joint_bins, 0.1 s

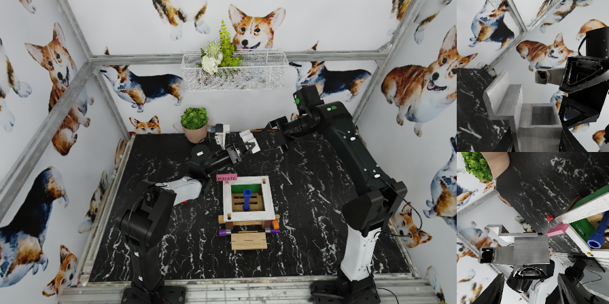R joints 17 111 125 -72 -41 79, 397 -69 314, 20 73 -65, -69 -36 -62, 58. L joints -26 108 62 59 40 -58, 410 -24 280, 38 -91 16, -64 -14 75, 39. Camera -130 61 891, 64 -1 -76, -3 -100 -1

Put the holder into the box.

128 128 128 128 128 128 158 128 128 128 128 128 128 0
